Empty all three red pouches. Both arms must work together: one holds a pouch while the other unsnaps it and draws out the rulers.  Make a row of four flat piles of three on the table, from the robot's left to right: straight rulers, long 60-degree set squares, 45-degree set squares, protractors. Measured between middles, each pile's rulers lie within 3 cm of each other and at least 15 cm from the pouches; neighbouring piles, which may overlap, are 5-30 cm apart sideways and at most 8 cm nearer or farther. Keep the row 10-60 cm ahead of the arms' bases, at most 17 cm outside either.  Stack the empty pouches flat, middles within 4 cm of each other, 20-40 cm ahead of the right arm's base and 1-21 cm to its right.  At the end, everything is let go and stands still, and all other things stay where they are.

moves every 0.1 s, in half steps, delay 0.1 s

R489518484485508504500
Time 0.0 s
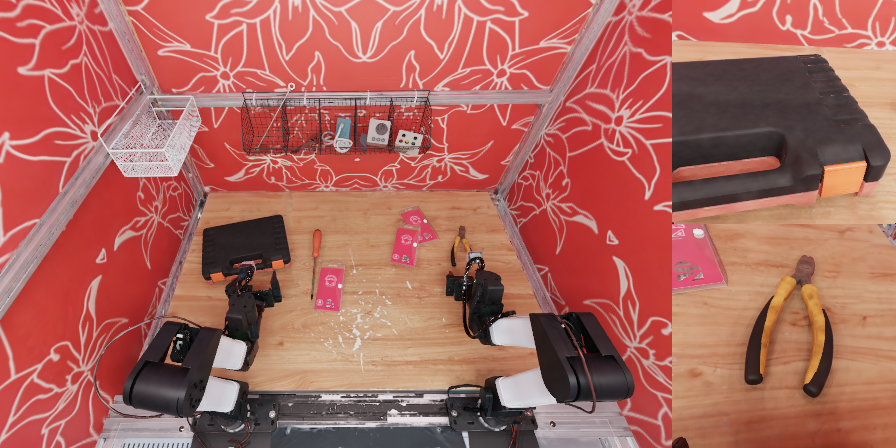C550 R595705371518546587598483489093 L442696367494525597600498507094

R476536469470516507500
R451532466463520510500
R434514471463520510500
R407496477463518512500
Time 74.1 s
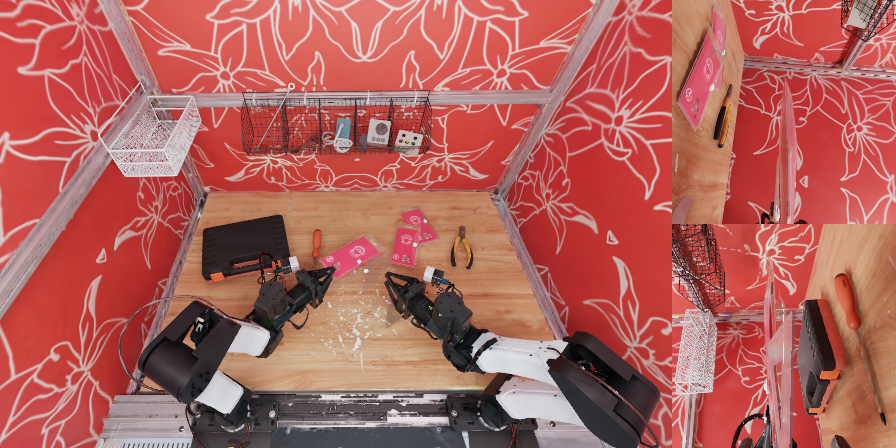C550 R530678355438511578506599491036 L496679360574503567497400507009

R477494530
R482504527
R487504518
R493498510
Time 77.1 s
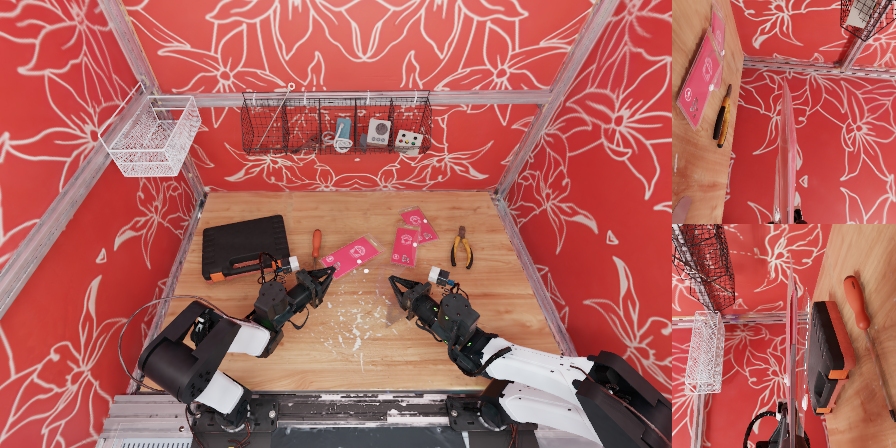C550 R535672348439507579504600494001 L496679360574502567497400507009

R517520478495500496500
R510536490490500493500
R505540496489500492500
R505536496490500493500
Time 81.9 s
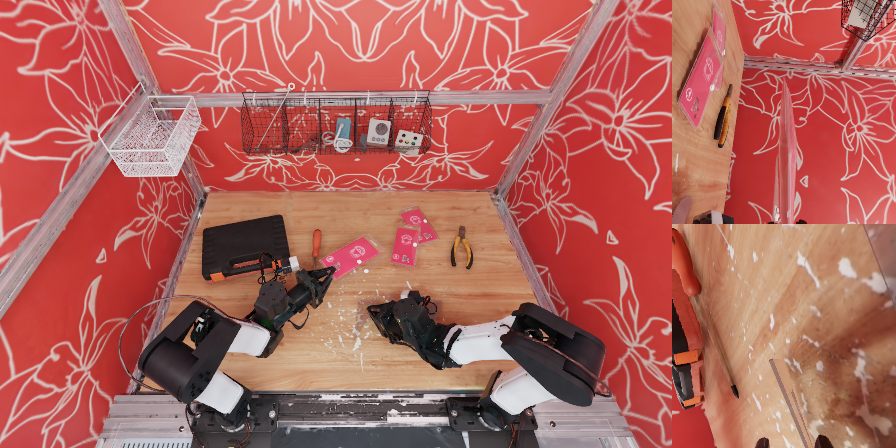C550 R522709344444555561538583460022 L496679360574503567497400507009

R534472471504494501500 L496504502505498506500
R526436505510500507500 L495500504513496512500
R520412533514504511500 L496494502521494518500
R511380546518506513500 L496484502529494524500
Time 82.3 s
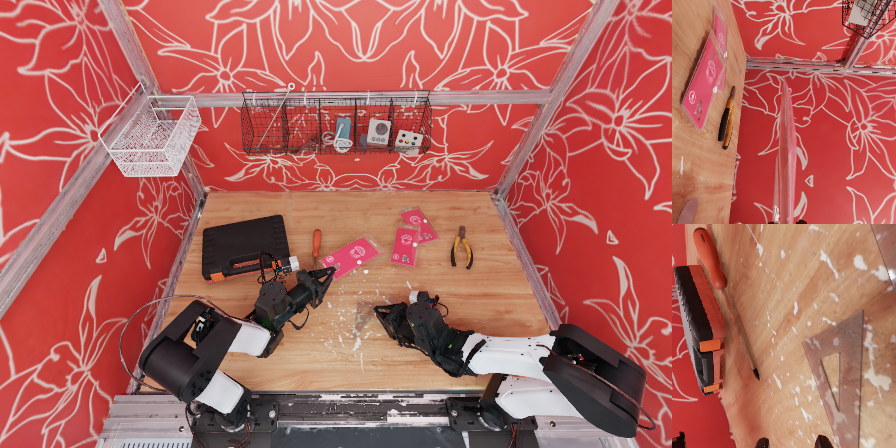C550 R527699343441549565532587464022 L496680360573503568502400503009

R499350544521504516500 L497472500535494526500
R492334534524500518500 L498464499534496521500
R492340527522500517500 L501462498529496514500
R494386518516498509500 L500472500520498507500
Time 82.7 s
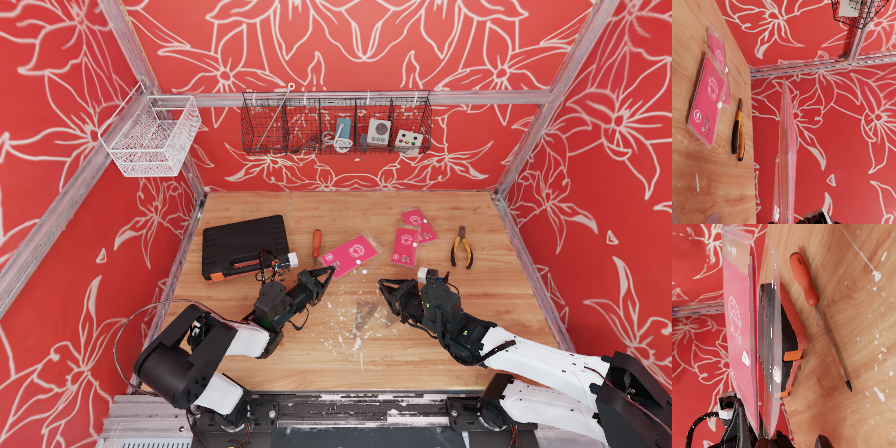C550 R526675349439533572520594474022 L495678360572502569512401491009

R495424514511498506500 L502478501512498504500
R498464509 L499478502510498500500
R499484504 L499478502508498499500
R498486503 L500478503507498498500
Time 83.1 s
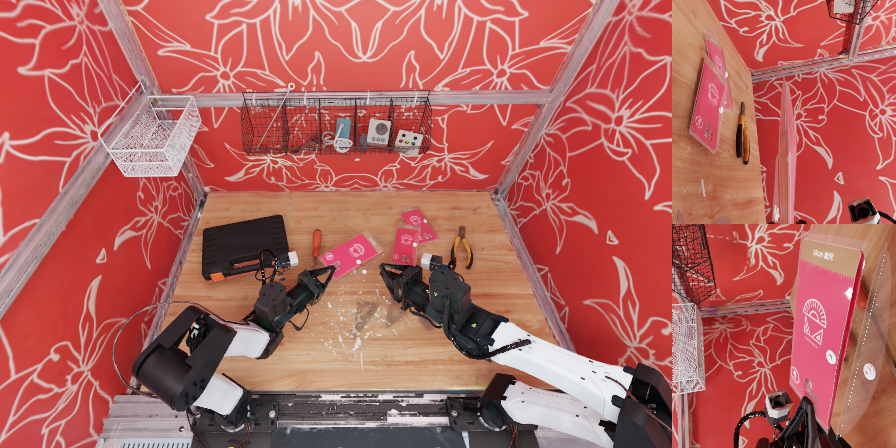C550 R526664351439527574516596478022 L496678360572502569516402487009

R498482503 L499478502507498498500
R496480505 L502480501505498496500
R496480505506498499500 L502484501
R498480503 L502490501
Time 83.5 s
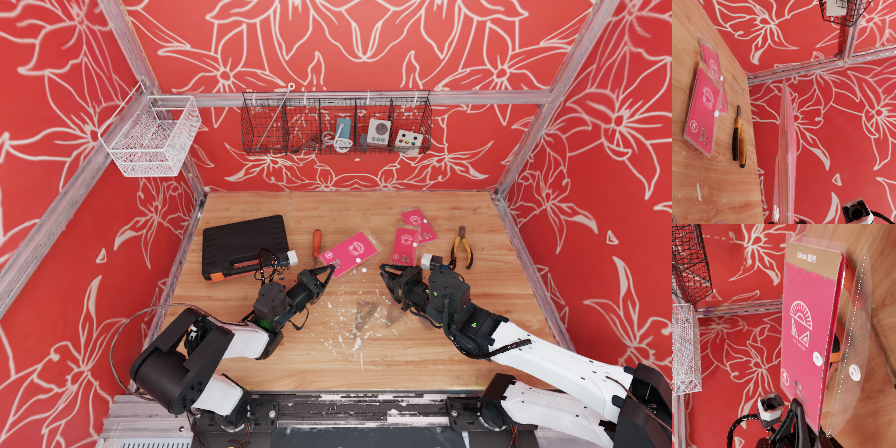C550 R526664351439527574517596479022 L495676360572500570515402485009

R498488503 L500492503
L500494503
hold
hold
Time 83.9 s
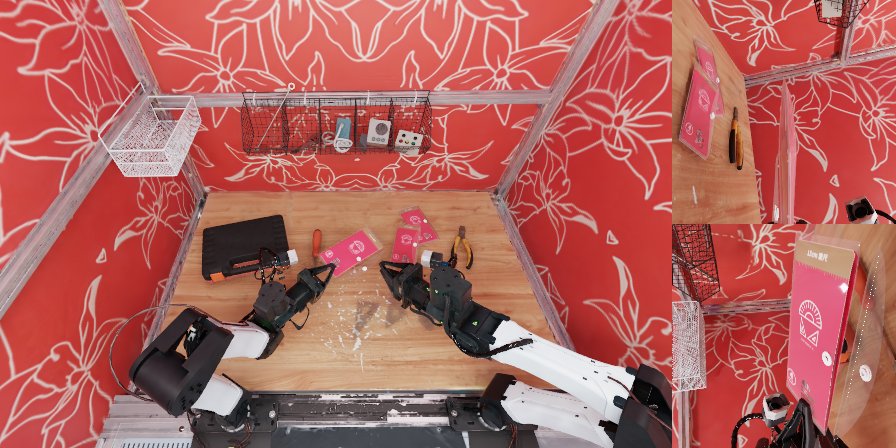C550 R526662352438526574517597481022 L496675360571499570515402484009

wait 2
R494470515515504516495
R488440533530508533495
R477484550530510530490
R474546561519514522493
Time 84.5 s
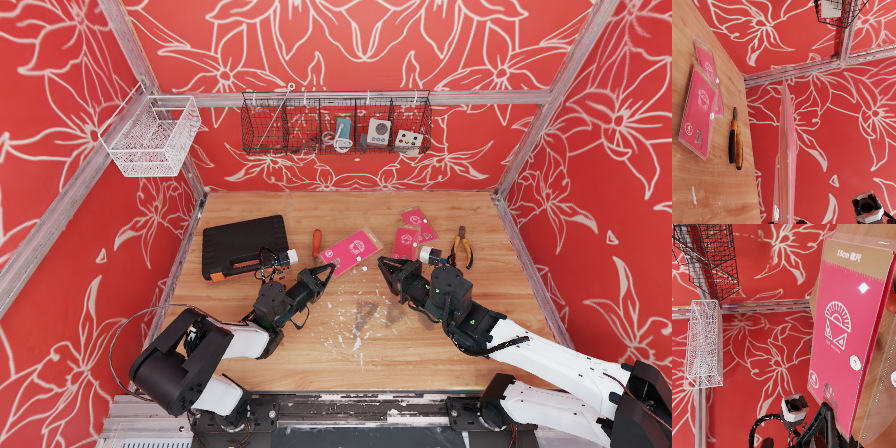C550 R523657355437513577508599490014 L496675360571499570515402484009

R480582550506512509500
R487574538502510507500
R498516519510508513500
R503486510512506517500
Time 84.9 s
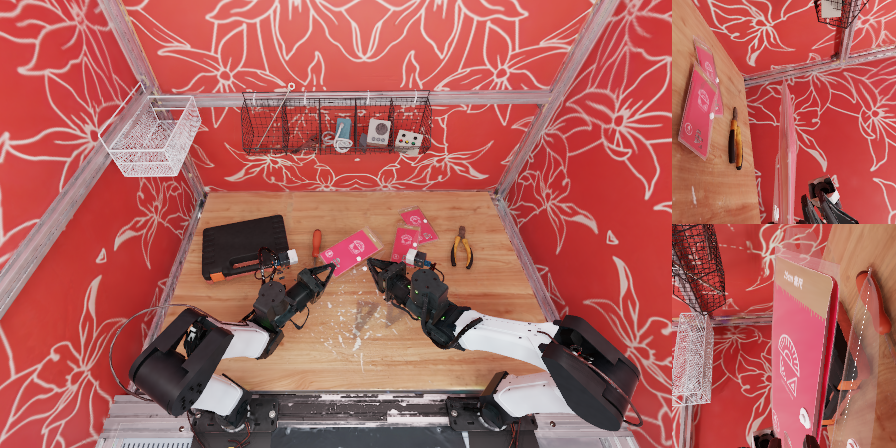C550 R519672362440515579509599489011 L496675360571499570515402484009

R508488503509504514500
R506506502506504509500
R505534504
R503552502494504501500
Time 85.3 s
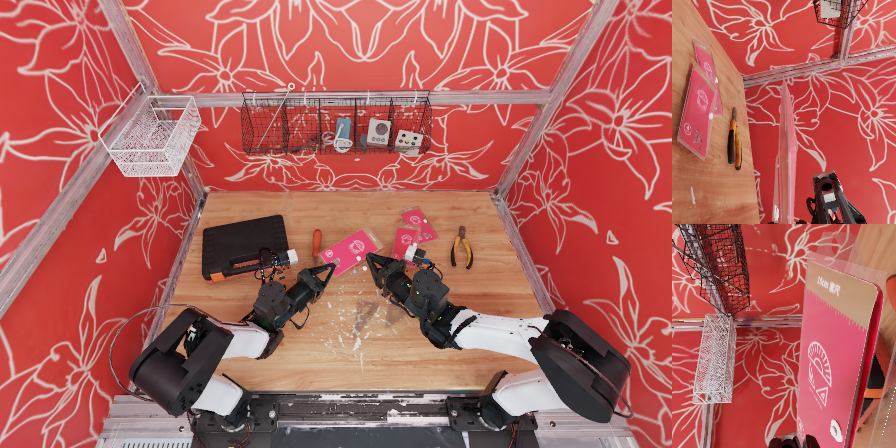C550 R518669363440507580504600494011 L496675360571499570515402484009

R503554502493504500500 L500500500503500502500
R505544504493504500500 L500500500506500505500
R506530502 L501498498511500508500
R507524500 L501496498515500514500
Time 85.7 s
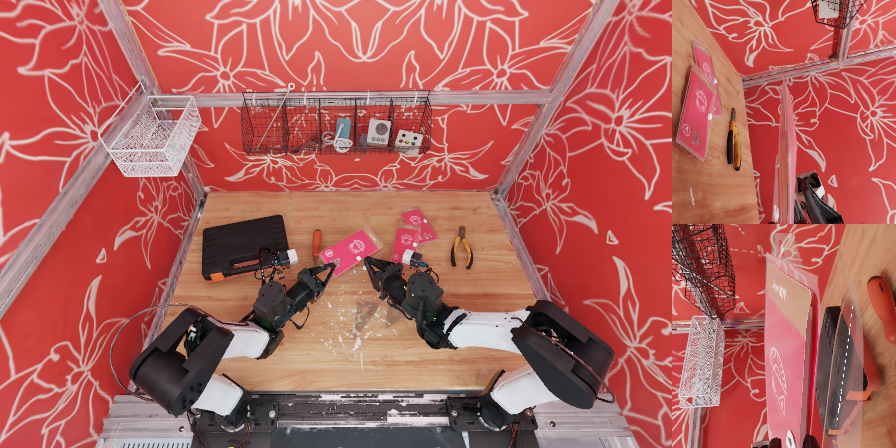C550 R518674364440510580506599492011 L496675360571499570515403482009

R508518499 L501494498516500515500
R507518498 L501494498518500513500
R507518498 L501492498516502512500
R507520498 L501494498513502510500
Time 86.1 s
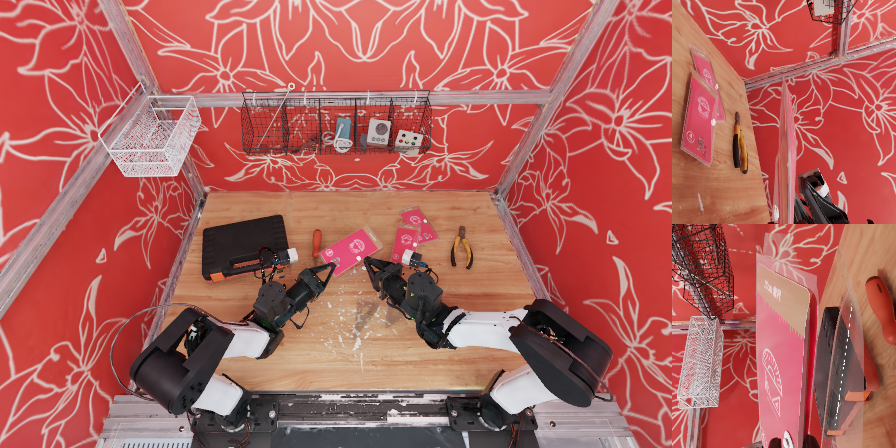C550 R518674365441510580505600492011 L496674360571498570520405476009

R508518496 L501494498511500508500
R505514496 L502494497510502507500
R503504500 L502494497510502507500
L500494497510500507500
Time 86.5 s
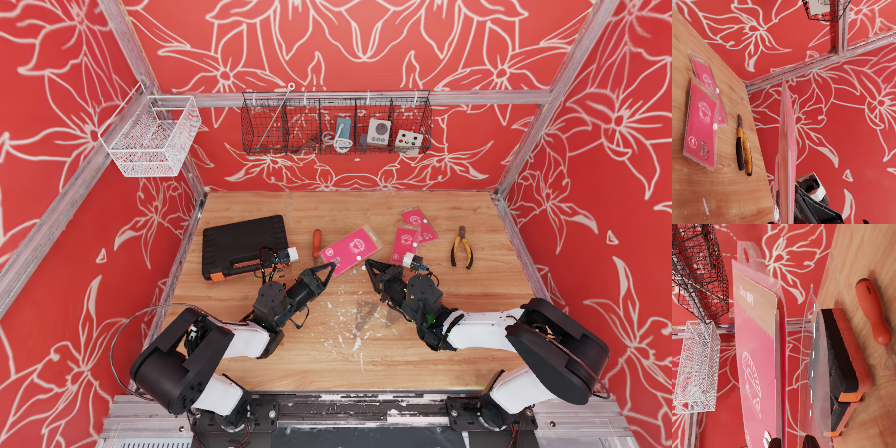C550 R519676364441511580505599490011 L496674360571498570523406474009

L504494495510502507500
L502492497510502507500
L501492496511502506500
L501492496511502506500
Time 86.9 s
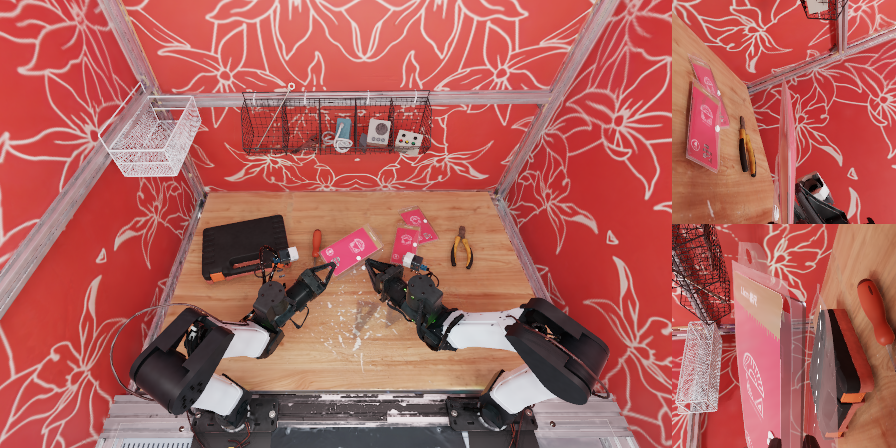C550 R519676364442510580504599490011 L496674360571497570525408471009

L502492494511502506500
L502494494510502507500
L502496494508502506500
L501496496508502506500
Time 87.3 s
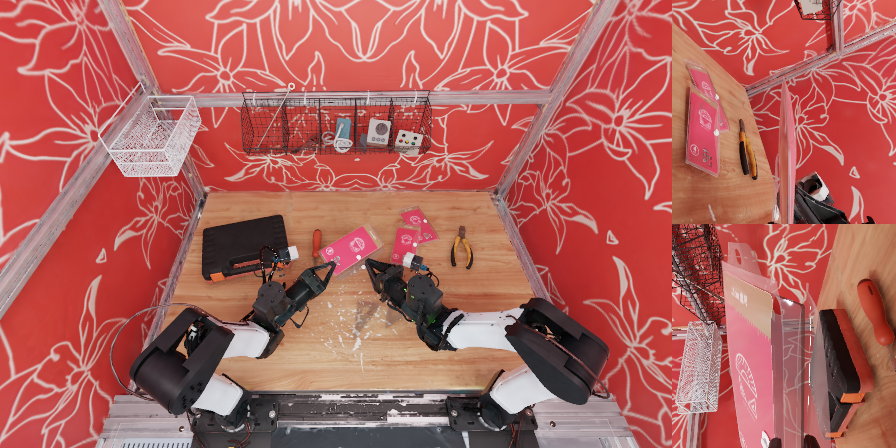C550 R519676364442510580504599490011 L496673360571496570527409468009

L502494494510502507500
L502494494510502507500
L502494494508502506500
L502494494506502505500
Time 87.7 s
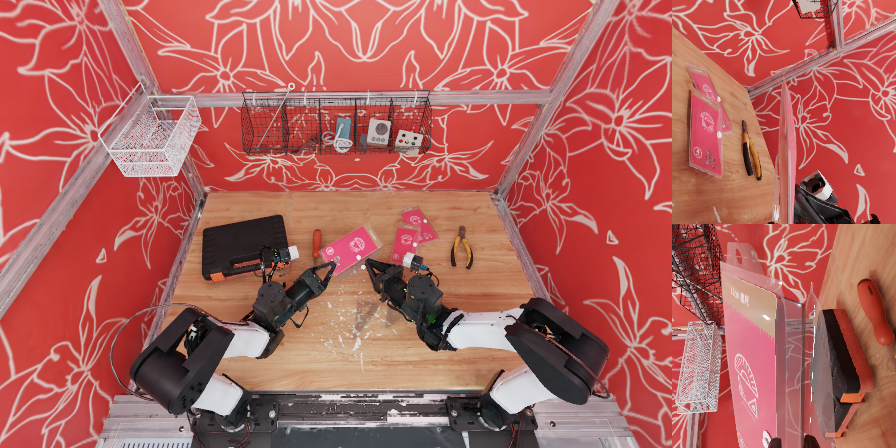C550 R519676364442511580504599490011 L496673360571496570529411465009

L502494494505502504500
L502494494
L502496497
L502502497
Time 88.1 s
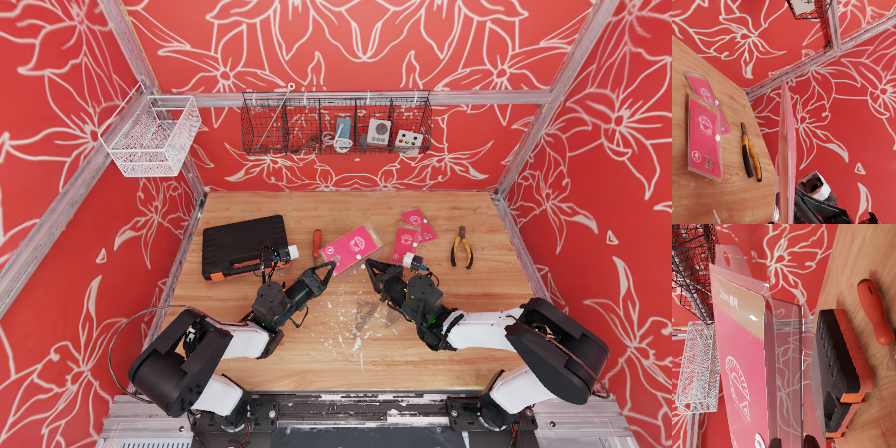C550 R519676364442511580504599490011 L496671360572495570530412463009

L502504497
hold
hold
hold
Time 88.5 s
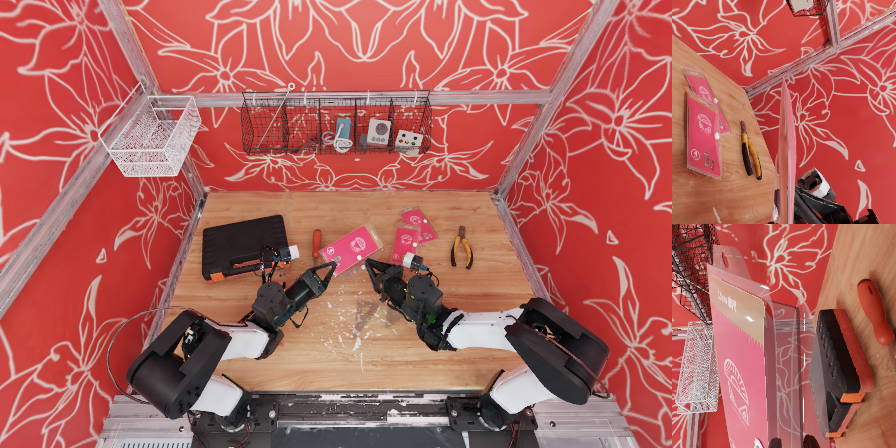C550 R519676364442511580504599490011 L496672359572495569530412463009

hold
hold
hold
L498508503481500486500
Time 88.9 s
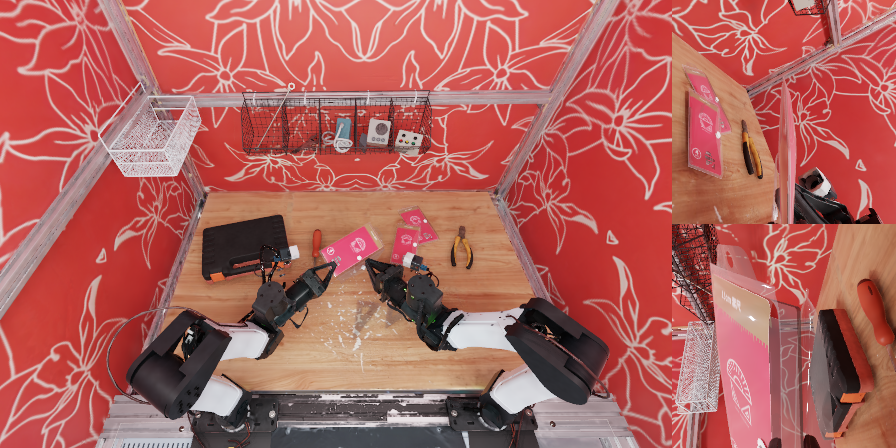C550 R519676364442511580504599490011 L496672359572496569531412463009

L495518506460498470500
L495522506450498463500
L494524508447498460500
L494526508449498462500
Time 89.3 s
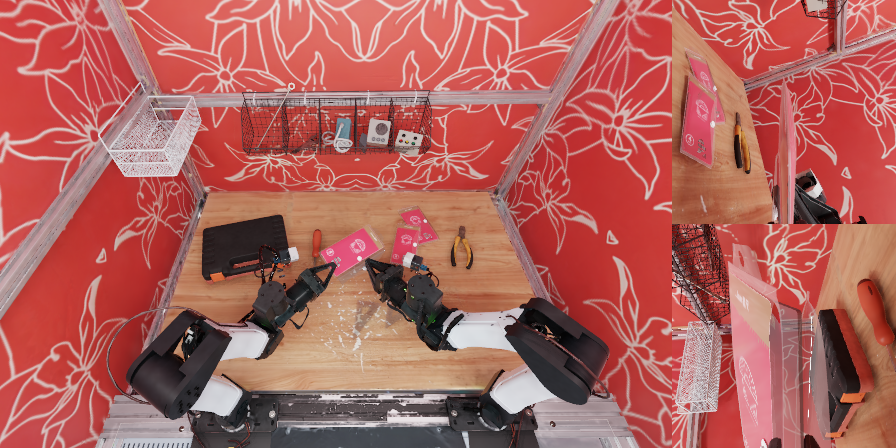C550 R519676364442511580504599490011 L496674360572499570519404479009

L494528508449496462500
L495526506455496466500
L495526504460496470500
L495520504473496480500
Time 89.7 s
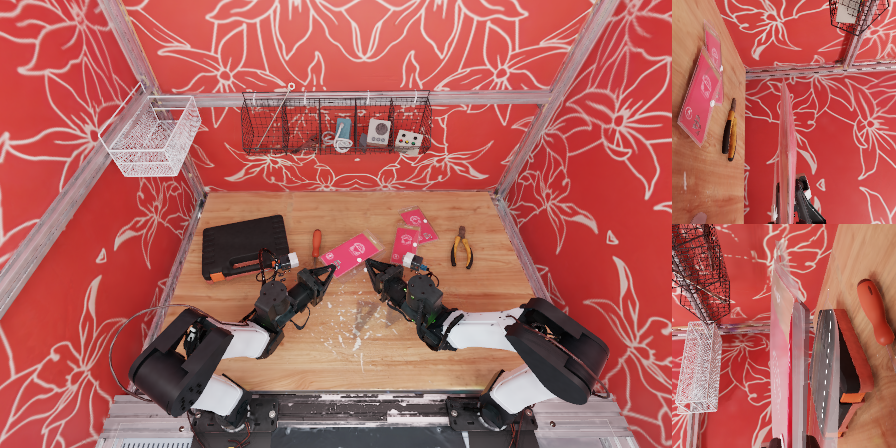C550 R519676364442511580504599490011 L496677360572503570506400498009

L495514504484498485500
L493510502490498490500
L494508501493498492500
L494506501496498495500
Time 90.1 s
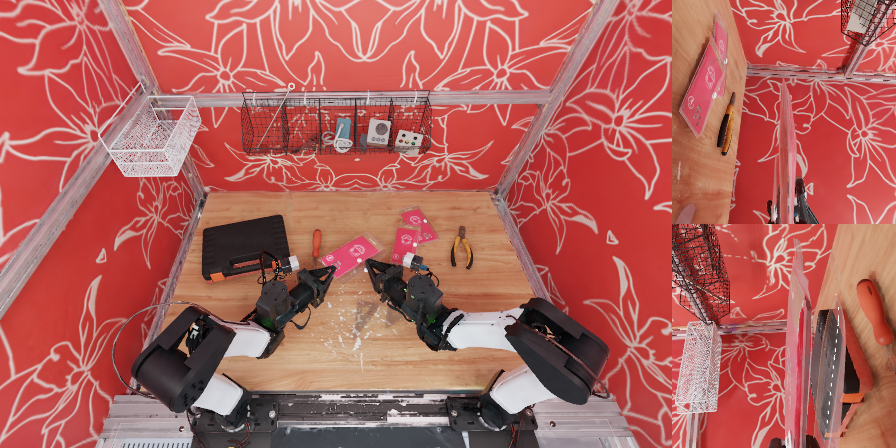C550 R519676364442511580504599490011 L496679360571504570500400506009

L494506501496498495500
L496504499
L496502499
L494502501
